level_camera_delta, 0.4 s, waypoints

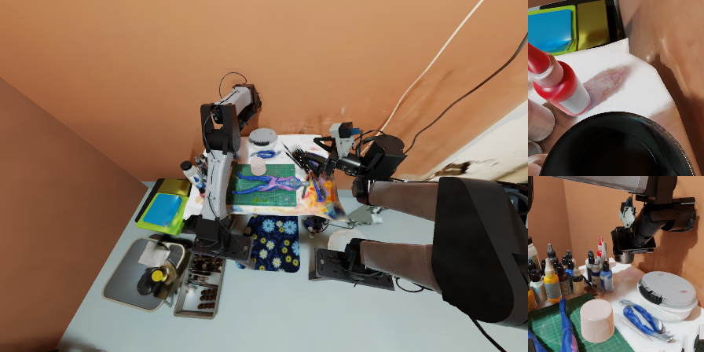R 122 348 353, -82 1 57, 57 1 82, 92. L -215 455 618, -71 69 15, 26 6 96, 64. Camera 548, -7 80 59, 100 9 0

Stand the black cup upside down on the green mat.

R500500500500500500501 L549437485513518477495
